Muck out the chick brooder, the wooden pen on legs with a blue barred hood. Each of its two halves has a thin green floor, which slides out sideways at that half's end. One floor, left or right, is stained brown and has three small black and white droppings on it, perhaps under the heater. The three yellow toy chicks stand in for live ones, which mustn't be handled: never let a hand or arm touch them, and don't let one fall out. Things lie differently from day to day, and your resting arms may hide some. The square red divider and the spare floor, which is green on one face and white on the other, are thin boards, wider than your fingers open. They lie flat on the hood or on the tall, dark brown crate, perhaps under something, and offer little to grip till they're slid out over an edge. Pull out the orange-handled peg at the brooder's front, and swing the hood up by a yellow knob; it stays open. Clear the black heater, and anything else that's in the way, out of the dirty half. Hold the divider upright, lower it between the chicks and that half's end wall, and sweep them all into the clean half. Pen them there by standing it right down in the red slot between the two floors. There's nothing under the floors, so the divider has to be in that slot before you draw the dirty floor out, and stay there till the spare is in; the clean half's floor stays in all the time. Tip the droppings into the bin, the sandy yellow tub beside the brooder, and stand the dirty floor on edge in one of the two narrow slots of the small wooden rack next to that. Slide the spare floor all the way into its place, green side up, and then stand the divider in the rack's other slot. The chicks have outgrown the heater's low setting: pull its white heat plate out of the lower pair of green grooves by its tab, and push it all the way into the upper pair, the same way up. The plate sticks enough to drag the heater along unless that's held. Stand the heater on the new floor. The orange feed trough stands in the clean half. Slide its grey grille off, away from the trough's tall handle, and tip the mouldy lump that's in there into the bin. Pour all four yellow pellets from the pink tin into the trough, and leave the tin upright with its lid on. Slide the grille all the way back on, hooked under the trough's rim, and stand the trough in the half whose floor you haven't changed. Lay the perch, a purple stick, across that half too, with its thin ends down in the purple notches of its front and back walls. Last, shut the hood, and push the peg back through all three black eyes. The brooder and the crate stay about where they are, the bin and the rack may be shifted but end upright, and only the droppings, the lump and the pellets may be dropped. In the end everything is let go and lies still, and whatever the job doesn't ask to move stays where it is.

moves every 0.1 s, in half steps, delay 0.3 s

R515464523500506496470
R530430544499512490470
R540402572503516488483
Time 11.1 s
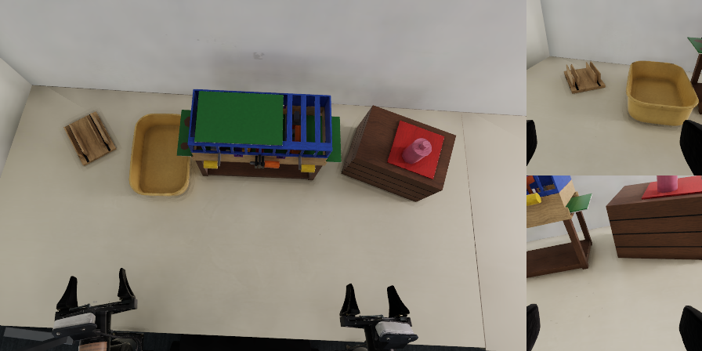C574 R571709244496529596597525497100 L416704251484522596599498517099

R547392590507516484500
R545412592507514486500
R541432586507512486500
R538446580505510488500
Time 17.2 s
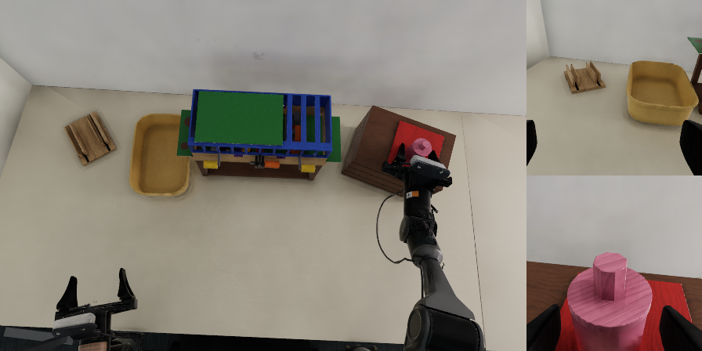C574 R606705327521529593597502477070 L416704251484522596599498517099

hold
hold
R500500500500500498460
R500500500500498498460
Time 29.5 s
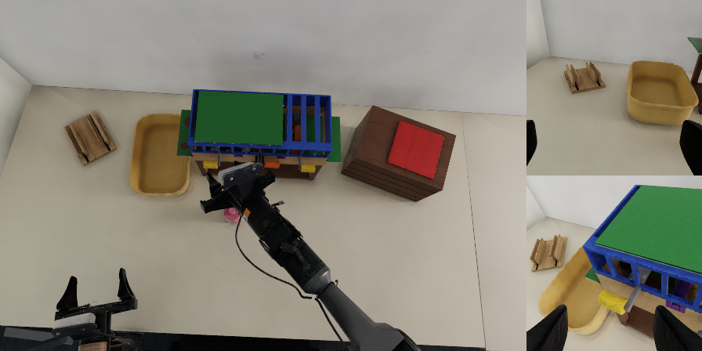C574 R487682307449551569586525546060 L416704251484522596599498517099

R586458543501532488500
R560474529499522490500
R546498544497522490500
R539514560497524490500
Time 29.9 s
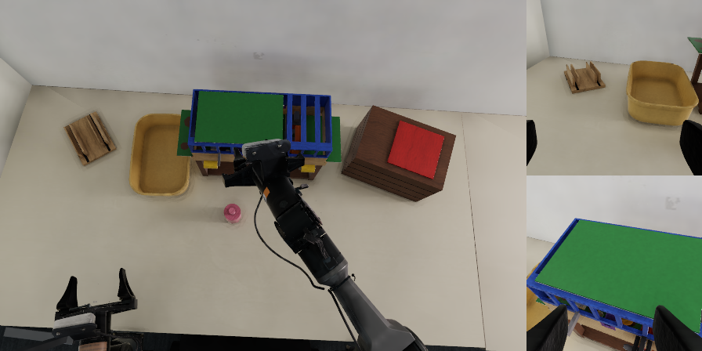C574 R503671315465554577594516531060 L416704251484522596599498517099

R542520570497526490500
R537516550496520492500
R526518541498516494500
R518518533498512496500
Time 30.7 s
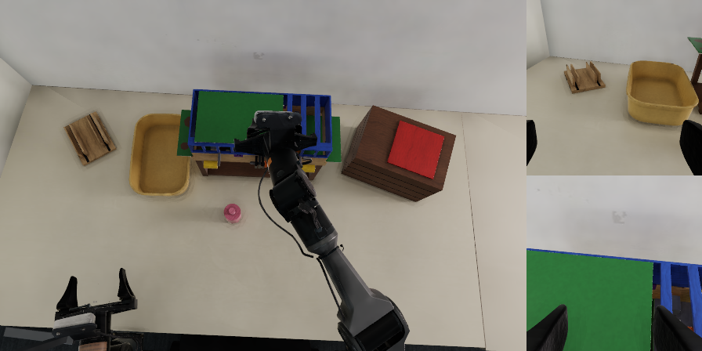C574 R511673331484556582599510513060 L416704251484522596599498517099

R515508515500508496500
R515506515500506496500
R515506515500506498500
R515506515498506498500
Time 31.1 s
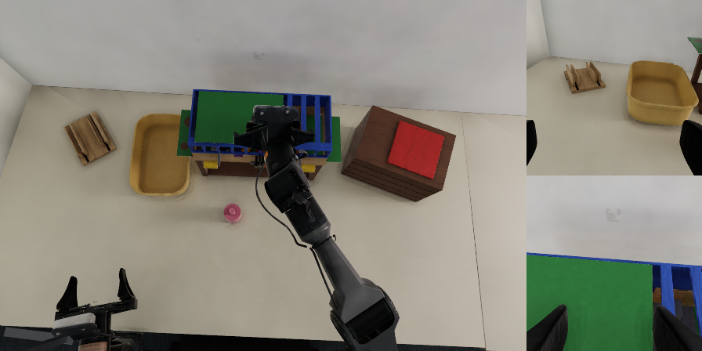C574 R511677335487557581599509509060 L416704251484522596599498517099

R515504511498506498500
R514500505
R512498501
R512496499
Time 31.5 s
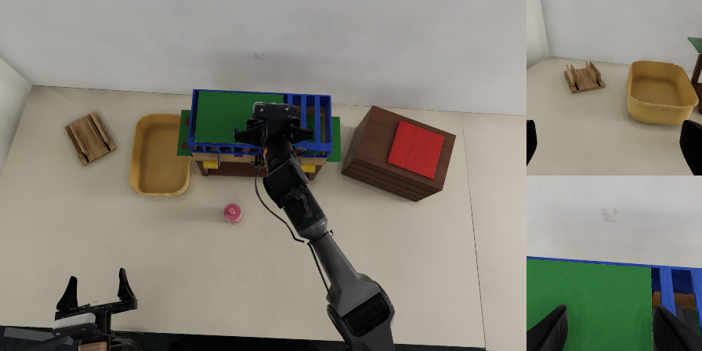C574 R511679337489557582599509508060 L416704251484522596599498517099

R512496499
R512498499
R510498499
R506498500
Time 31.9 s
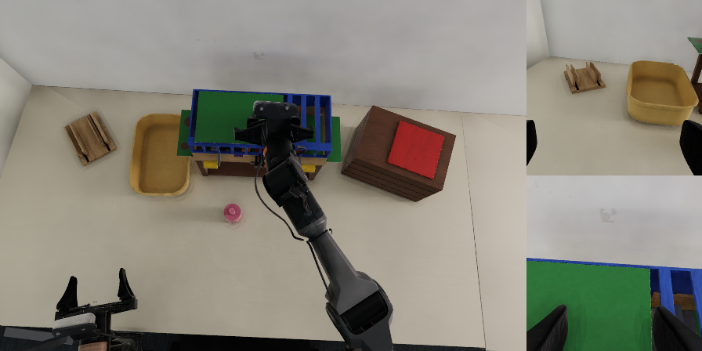C574 R512679337489557582599508507060 L416704251484522596599498517099

R504498500
hold
hold
hold
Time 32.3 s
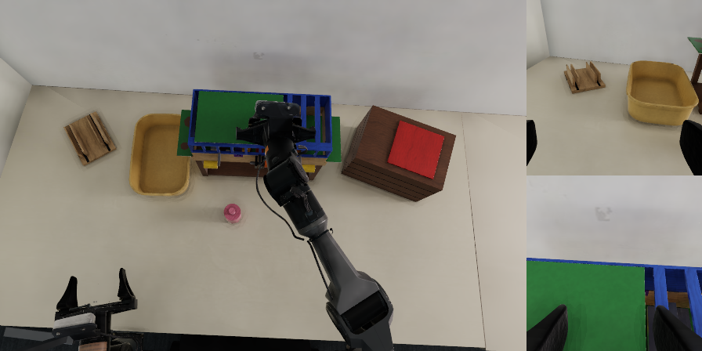C574 R513679337491558581600508506060 L416704251484522596599498517099

R502516502
R504532502502502498500
R504540502
R498534502
R494512500
R494510498
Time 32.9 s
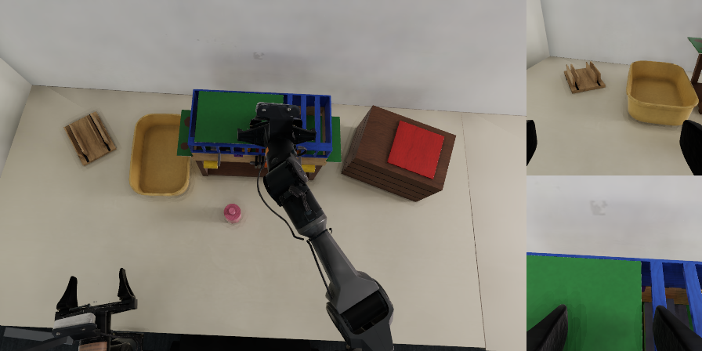C574 R514683337493558581600506504060 L416704251484522596599498517099

R496510496
R496510496
R482510497
R468508498
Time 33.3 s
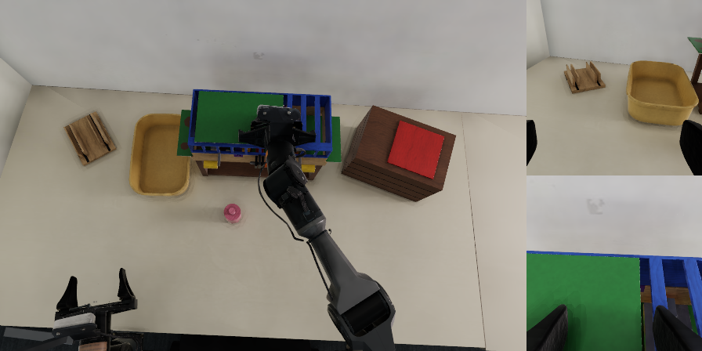C574 R514684338493556583600507504060 L416704251484522596599498517099

R456506498
R448506499
R448508499
R450508499
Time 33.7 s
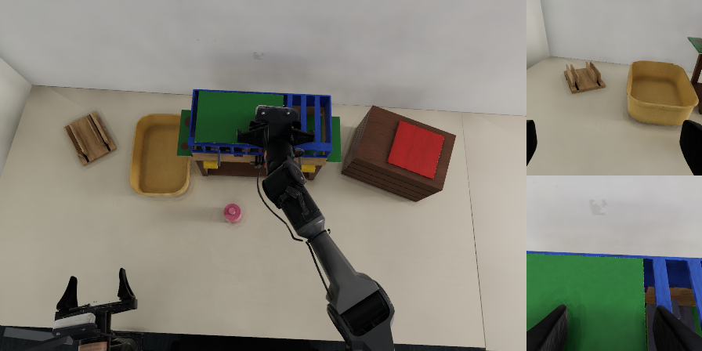C574 R512684338492556583600507504060 L416704251484522596599498517099

R450506499
R450506497
R464508496
R478508495
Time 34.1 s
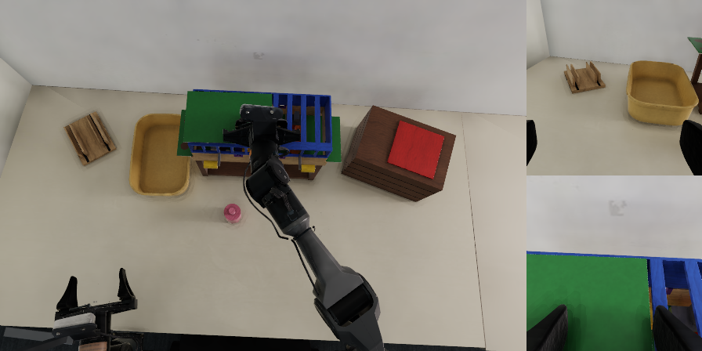C574 R504684339492556583600507504060 L416704251484522596599498517099

R488508495
R490508497
R492490496
R492472494
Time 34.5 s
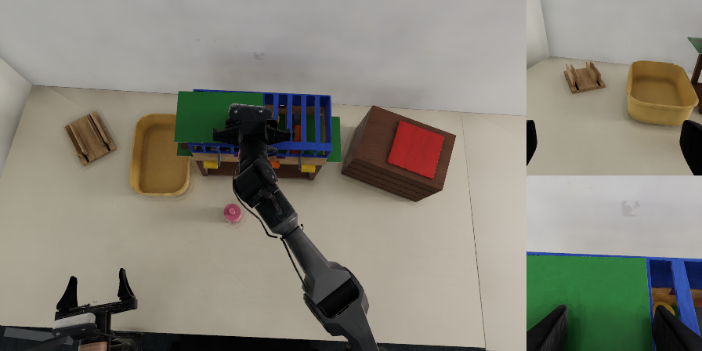C574 R501684339493556583600507504060 L416704251484522596599498517099

R495462490
R501456486
R501468488
R500484492
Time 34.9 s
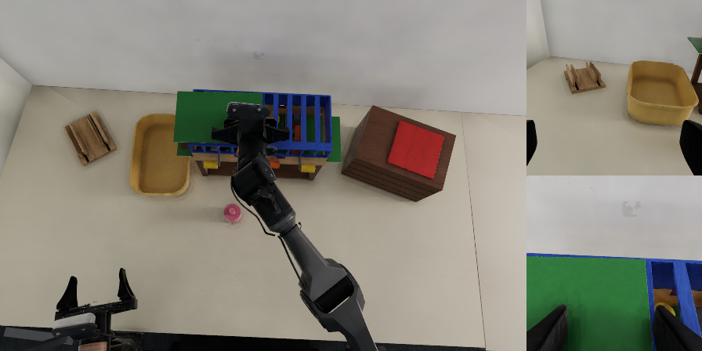C574 R500683339493557582600506504060 L416704251484522596599498517099

R498494496
R496498498
R496498498
R496496498
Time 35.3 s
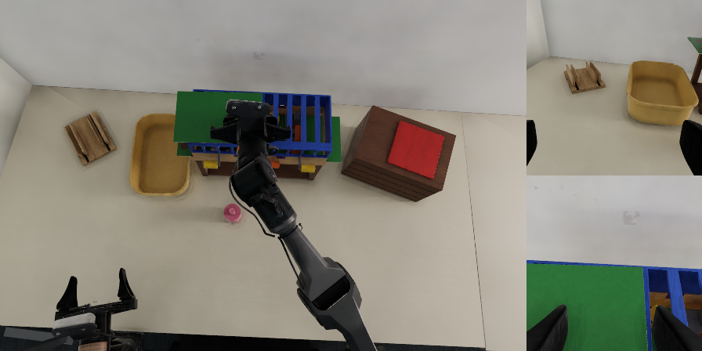C574 R500678337493557582600506504060 L416704251484522596599498517099

R498496498
R498496498
hold
hold
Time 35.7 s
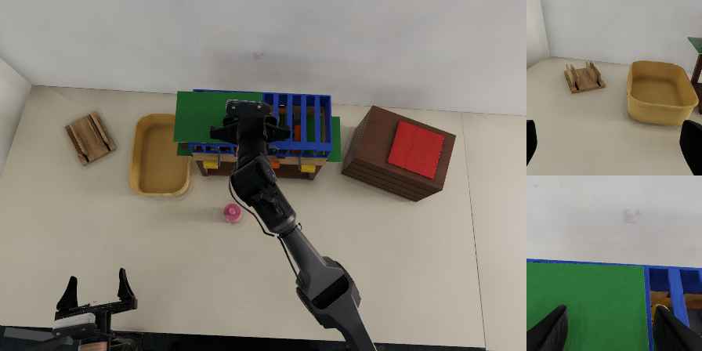C574 R500678337493557582600506504060 L416704251484522596599498517099

R528488504500504500500 L505482510503500490460
R557478511502510498500 L507462518507502480460
R579468516504514498500 L511444525510502471460
R569466516506512500500 L507448522511502477460
R575466514508512498500 L509448526511502475473
